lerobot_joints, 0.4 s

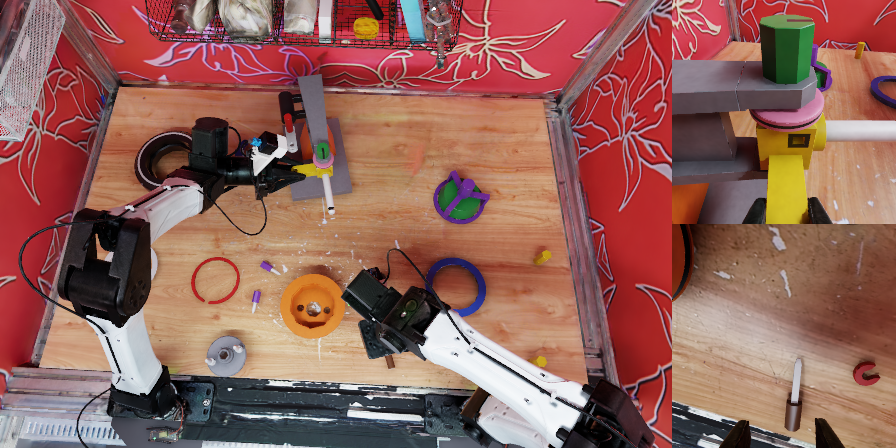R joints 54 78 52 -60 -3 33, 131 -118 73, 1 7 -100, 33 -94 -6, 37. L joints -11 119 74 9 63 32, 448 65 127, 19 -94 -27, -98 -20 1, 21. Camera 24 -38 890, 38 2 -93, 5 -100 -1
{"right_j1.pos": 53.9, "right_j2.pos": 78.2, "right_j3.pos": 51.9, "right_j4.pos": -59.8, "right_j5.pos": -2.7, "right_j6.pos": 33.5, "right_grip.pos": 40, "left_j1.pos": -11.2, "left_j2.pos": 119.3, "left_j3.pos": 74.1, "left_j4.pos": 9.0, "left_j5.pos": 62.8, "left_j6.pos": 31.9, "left_grip.pos": 22}

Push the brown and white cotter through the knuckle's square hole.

{"right_j1.pos": 55.8, "right_j2.pos": 81.4, "right_j3.pos": 50.9, "right_j4.pos": -64.3, "right_j5.pos": -4.8, "right_j6.pos": 38.4, "right_grip.pos": 39, "left_j1.pos": -11.2, "left_j2.pos": 119.3, "left_j3.pos": 74.1, "left_j4.pos": 9.0, "left_j5.pos": 62.8, "left_j6.pos": 31.9, "left_grip.pos": 22}
